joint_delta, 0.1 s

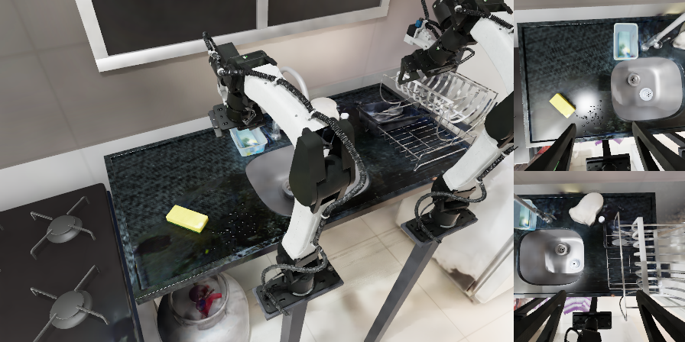R joints -13 77 99 -83 -5 -10, 277 -278 313, 48 -1 -88, -2 -100 0, 94. L joints 7 83 91 -72 6 8, 325 249 262, 44 -6 -89, -5 -100 4, 76. Camera -346 503 794, 66 -31 -69, -42 -91 0

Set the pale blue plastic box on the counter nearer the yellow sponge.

L481540485572494474489
